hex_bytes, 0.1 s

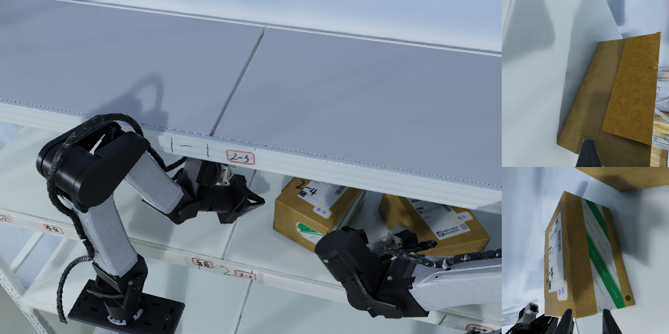R 189 712 519, 6 43 90, 33 84 -42, 26. L 20 761 653, 79 50 36, 52 -85 4, 0. Camera 828, 0 71 71, 100 0 0

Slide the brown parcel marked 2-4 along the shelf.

7EA83482E7F07FF822F36800800800800800800FFF
